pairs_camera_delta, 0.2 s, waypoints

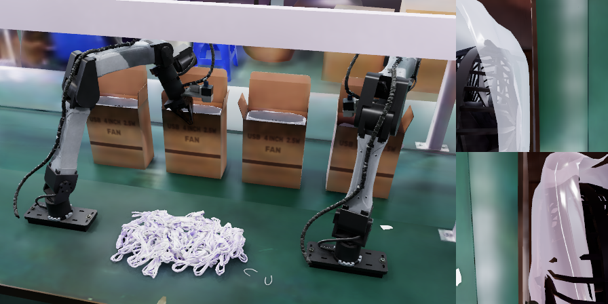R 405 -42 1289, -28 77 57, 21 -53 82, 3. L -118 -97 1393, 39 83 39, -21 50 -84, 2. Camera 869, 0 -84 -54

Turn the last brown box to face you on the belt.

R: position x=+2 y=+1 z=+6 rotation rx=-0.6 ry=-0.1 rz=+0.2 grip=+23 | L: position x=+2 y=+0 z=+3 rotation rx=+0.6 ry=+0.3 rz=-0.7 grip=+23
